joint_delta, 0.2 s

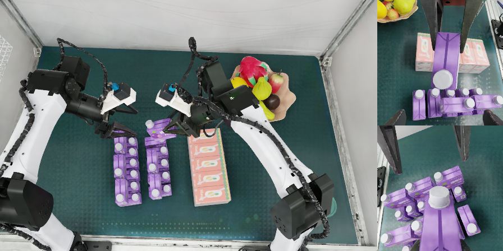R joints 29 111 105 -56 -48 -33, 330 32 229, -10 80 -59, 95 -10 -30, 29. L joints -5 106 101 -83 56 73, 332 127 239, -6 -82 -56, -97 -7 22, 71. Camera 40 -20 907, 39 0 -92, 3 -100 2

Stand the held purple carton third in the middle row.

R500499507482482498494 L502504504497521505501
